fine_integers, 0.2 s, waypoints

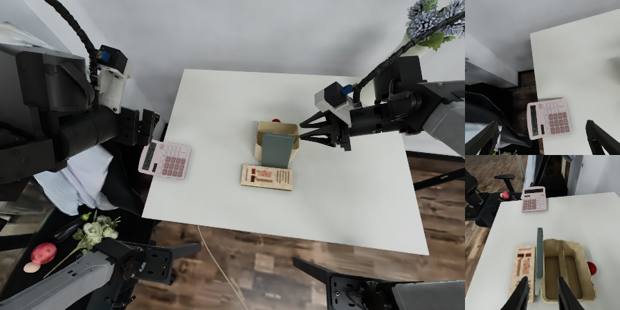R 346 -105 199, 0 88 -47, 100 -4 -7, 31. L 309 266 285, 71 5 -70, -13 -97 -20, 92. Camera 97 12 614, 38 10 -92, 12 -99 -6
34612,-10545,19908,-16107,-14853,-8900,3102,30926,26637,28491,-27661,2961,-11443,9218

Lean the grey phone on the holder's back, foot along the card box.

33919,-14367,21642,-18232,-14477,-8046,3176,30942,26640,28480,-27659,2960,-11435,9320
